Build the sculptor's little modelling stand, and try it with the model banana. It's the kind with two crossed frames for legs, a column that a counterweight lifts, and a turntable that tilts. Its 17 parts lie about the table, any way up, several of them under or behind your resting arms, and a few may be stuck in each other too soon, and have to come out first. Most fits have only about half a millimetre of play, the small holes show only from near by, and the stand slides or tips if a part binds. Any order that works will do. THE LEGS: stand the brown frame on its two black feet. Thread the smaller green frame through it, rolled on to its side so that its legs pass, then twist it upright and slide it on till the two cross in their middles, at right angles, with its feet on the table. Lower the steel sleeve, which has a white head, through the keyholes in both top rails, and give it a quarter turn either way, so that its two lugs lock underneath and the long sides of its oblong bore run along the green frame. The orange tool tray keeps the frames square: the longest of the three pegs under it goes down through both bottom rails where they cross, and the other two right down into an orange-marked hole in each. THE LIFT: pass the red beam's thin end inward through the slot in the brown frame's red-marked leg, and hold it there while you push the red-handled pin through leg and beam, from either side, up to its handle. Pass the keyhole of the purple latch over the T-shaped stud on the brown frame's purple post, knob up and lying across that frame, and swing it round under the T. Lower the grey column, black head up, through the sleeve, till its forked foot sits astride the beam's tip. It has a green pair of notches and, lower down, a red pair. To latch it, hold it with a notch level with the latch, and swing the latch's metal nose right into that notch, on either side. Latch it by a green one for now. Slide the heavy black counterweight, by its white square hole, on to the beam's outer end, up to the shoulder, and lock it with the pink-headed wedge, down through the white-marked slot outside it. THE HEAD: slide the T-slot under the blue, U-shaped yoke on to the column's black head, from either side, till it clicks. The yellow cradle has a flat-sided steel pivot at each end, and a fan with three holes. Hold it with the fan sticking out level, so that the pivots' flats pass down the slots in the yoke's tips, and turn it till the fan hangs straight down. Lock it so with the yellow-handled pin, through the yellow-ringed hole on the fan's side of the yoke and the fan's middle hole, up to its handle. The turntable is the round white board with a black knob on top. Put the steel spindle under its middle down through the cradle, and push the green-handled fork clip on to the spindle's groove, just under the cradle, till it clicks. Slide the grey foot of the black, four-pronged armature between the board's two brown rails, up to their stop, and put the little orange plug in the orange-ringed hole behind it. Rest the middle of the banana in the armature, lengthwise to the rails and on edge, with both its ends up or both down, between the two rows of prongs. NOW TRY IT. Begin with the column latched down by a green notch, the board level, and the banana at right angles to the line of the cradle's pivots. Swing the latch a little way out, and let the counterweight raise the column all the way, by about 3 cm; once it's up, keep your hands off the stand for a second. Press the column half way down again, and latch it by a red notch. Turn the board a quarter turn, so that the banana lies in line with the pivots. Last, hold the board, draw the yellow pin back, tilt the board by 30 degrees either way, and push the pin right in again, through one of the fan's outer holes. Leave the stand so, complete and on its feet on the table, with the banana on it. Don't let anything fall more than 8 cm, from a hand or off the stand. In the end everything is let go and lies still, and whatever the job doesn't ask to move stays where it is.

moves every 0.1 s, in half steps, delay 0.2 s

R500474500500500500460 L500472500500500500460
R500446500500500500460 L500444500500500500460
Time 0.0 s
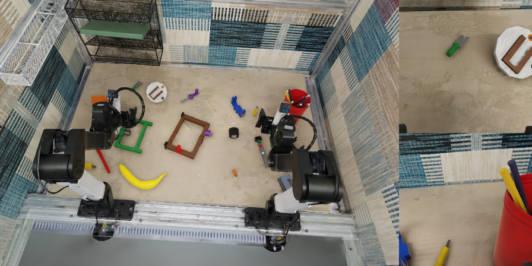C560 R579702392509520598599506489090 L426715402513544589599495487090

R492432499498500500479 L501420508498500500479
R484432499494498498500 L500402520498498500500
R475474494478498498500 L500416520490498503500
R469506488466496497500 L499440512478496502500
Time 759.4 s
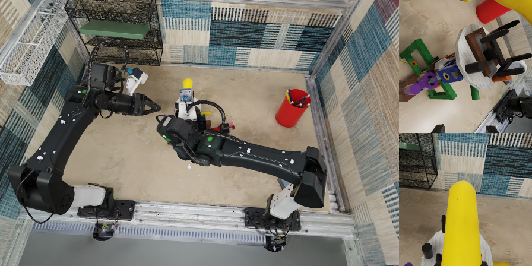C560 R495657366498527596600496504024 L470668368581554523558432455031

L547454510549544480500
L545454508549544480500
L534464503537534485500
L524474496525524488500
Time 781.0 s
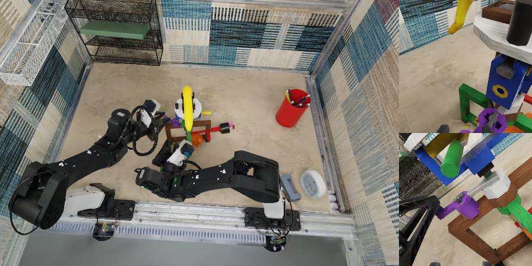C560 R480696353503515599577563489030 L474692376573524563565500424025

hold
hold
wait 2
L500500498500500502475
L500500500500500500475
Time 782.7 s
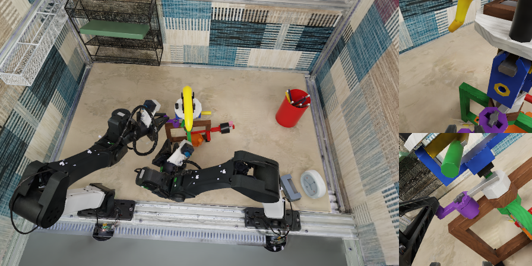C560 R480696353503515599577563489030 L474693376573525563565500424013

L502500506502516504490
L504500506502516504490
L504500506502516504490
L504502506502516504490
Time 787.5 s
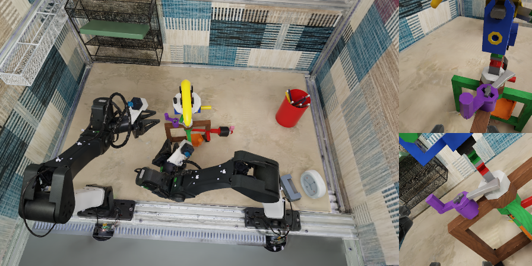C560 R480696353503515599577563489030 L466690374587525542543502410033

hold
R498470474496490494500
R496440446493478489500
R503416432487472485500
R504412427482466481500
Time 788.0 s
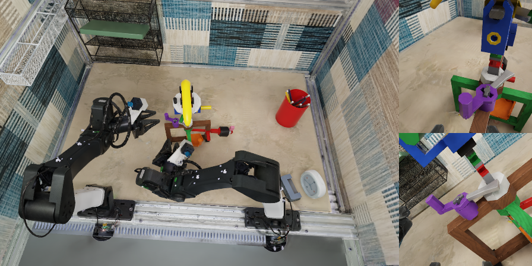C560 R480694352502515599578562489030 L466690374587524542543502410033

R517430442478468476500
R528450454474470470500
R537464465467470467475
R544466472461472469475
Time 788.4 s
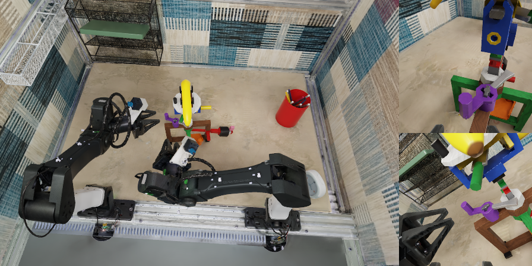C560 R482676342488520597580560497030 L466690374587524542543502410033

R555474482454474474489
R561480489448478476500
R564494497444482478500
R562504499442484483500
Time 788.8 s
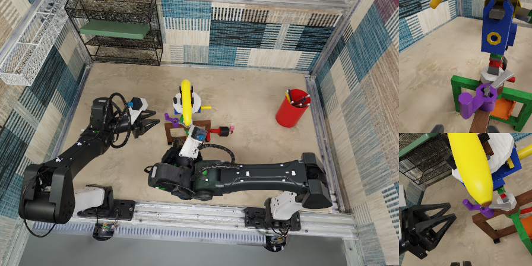C560 R488665339479536591584554498002 L466690374587524542543502410033

R554512498441486487500
R548514496439486493500
R536512495440486499500
R530512494440486505500
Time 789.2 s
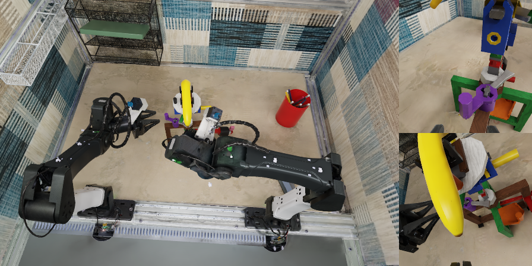C560 R498659343477557578585551488002 L466690374587524542543502410033

R520508494443486511500
R512504495443486517500
R500500502448484524500
R489498509450484528500
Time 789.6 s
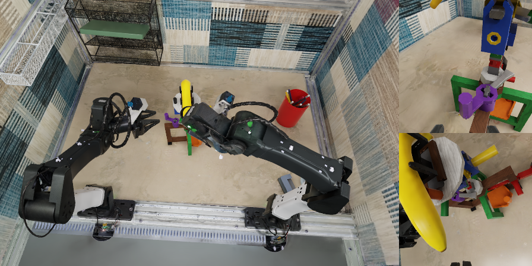C560 R505657347472573562582552475002 L466690374587524542543502410033

R478498520454480532500
R468494529459478537500
R465490543465476543500
R462484551472472546500
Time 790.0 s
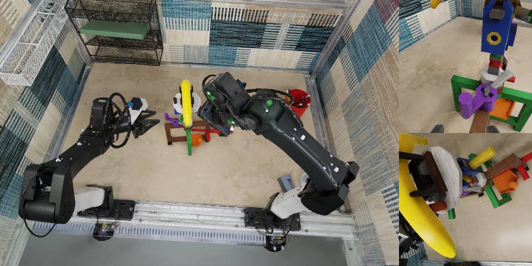C560 R508653354460578547573559464002 L466690374587524542543502410033

R459486535483474537500
R455484542493470539500
R458484550497468540500
R465492569503468542500
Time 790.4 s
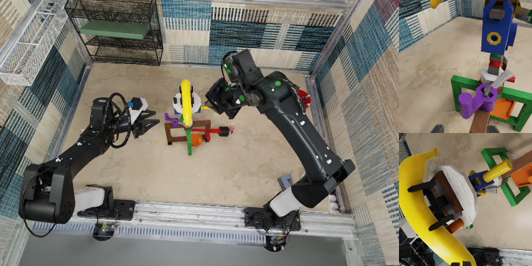C560 R509651363445575537563566459002 L466690374587524542543502410033

R468504577509466541500
R460516557515462535500
R457524544517460531500
R458524529518464525500
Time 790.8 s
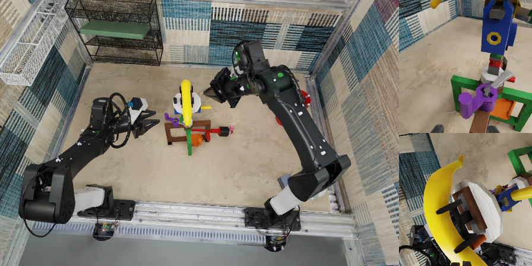C560 R508650373430564532554576465002 L466690374587524542543502410033

R462524521516468521500
R467524513515472517500
R469526511513474515500
R470530504511476513500
